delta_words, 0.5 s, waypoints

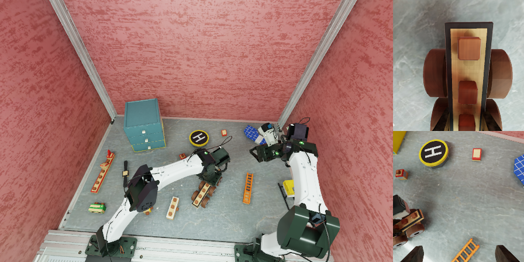R 279 660 436, -41 74 54, 88 18 43, 74. L 74 825 363, 15 98 9, 83 -8 -55, 31. Camera 896, 1 77 64, 100 -1 0

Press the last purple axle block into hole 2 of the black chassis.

R right 67 down 24 away 71 tipnear 3 cw 16 tipright 3 open 1 L left 14 down 12 away 6 tipaway 3 ccw 1 tipleft 4 close 31
